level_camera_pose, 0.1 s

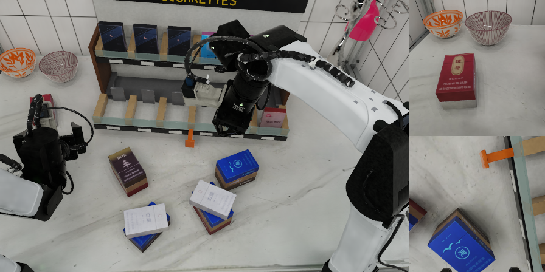R 73 561 446, -19 97 14, 28 -8 96, 39. L -332 640 479, -32 29 90, 95 10 31, 92. Camera 742, 4 80 59, 100 -5 0
R518640362481597514528492596039 L417660370468529590595510531092

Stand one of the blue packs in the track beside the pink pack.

R523642357493600501487498599040
